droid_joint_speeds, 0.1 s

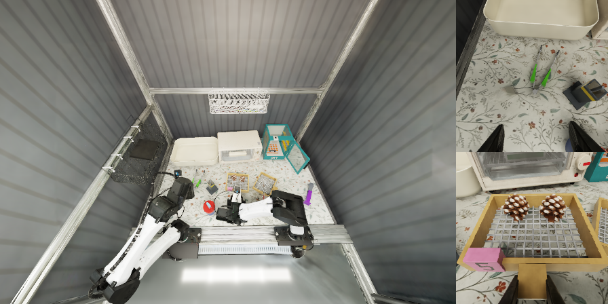R joints 80 111 60 -31 65 81, 207 -2 75, 90 -10 -43, -11 -99 1, 26. L joints -29 37 46 -61 -27 -30, 195 284 208, 70 12 -71, 17 -99 0, 60. Camera -115 49 882, 63 0 -77, -1 -100 -1

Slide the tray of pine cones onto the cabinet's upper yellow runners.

[-0.21, -0.43, 0.19, -0.19, -0.06, -0.48, 1.00, 0.00, 0.00, 0.00, 0.00, 0.00, 0.00, 0.35]
